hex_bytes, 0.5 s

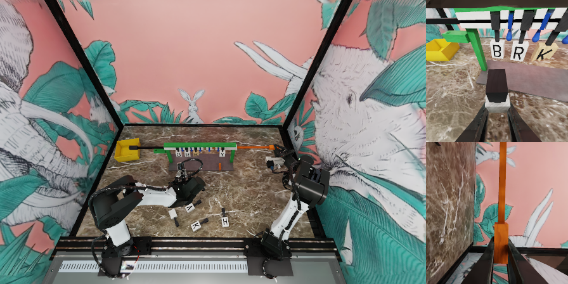R 346 738 566, -47 1 88, 0 -100 1, 18. L -150 813 438, -25 43 87, 97 4 26, 30. Camera 897, 1 78 63, 100 -1 0

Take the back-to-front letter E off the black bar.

800800800800800800D707835497B095788574BB80
